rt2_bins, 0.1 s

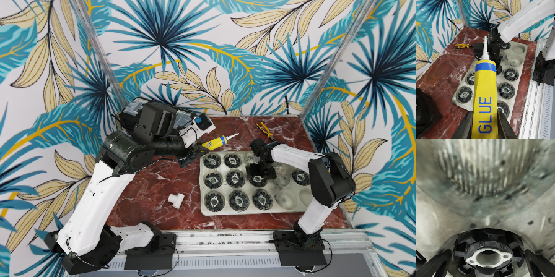R 279 -186 27, -1 0 -100, 1 -100 0, 91. L 195 85 416, 36 -74 -57, -91 -40 -7, 28. Camera -123 87 862, 62 -2 -79, -2 -100 2

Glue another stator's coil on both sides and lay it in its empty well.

0 127 127 137 128 128 128 0 128 127 128 128 128 127 185
